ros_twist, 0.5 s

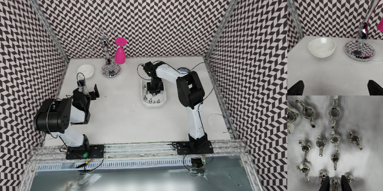R 351 -103 50, -2 0 -100, 2 -100 0, 19. L 372 317 122, 98 6 -19, 7 -100 3, 91. Camera -184 -2 891, 53 -3 -85, -4 -100 1

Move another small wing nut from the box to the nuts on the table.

right_twist: {linear: {x: 0.000, y: -0.001, z: -0.007}, angular: {x: 0.00, y: 0.00, z: 0.00}}
right_gripper: {position: 0.019}
left_twist: {linear: {x: 0.000, y: 0.000, z: 0.000}, angular: {x: 0.00, y: 0.00, z: 0.00}}
left_gripper: {position: 0.091}
